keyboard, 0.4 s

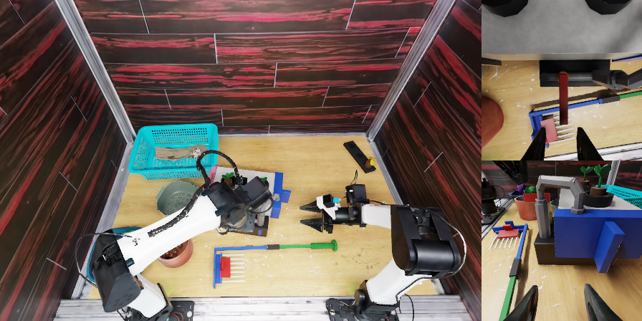R 208 784 394, -97 20 13, 13 0 99, 45. L -14 705 337, 6 94 34, 99 0 -16, 32. Camera 882, -1 78 63, 100 1 0

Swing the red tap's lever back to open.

R> d4 f3 w2 k4 e4 l5 L> d3 f6 w4 i1 l1
